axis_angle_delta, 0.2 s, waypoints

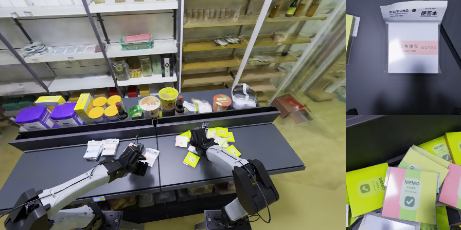R 398 -231 97, 69 -22 -69, -29 -96 2, 88. L 246 138 87, 43 -17 -89, -34 -94 1, 88. Camera -48 -52 854, 65 0 -76, -1 -100 -1

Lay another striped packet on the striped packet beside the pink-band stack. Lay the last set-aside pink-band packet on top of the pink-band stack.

right position: 0.2 -0.9 0.4; rotation: -0.22 -0.41 -0.89 4.8; gripper: 8.8
left position: 0.7 -0.9 0.9; rotation: 0.13 -0.97 0.20 2.3; gripper: 8.8
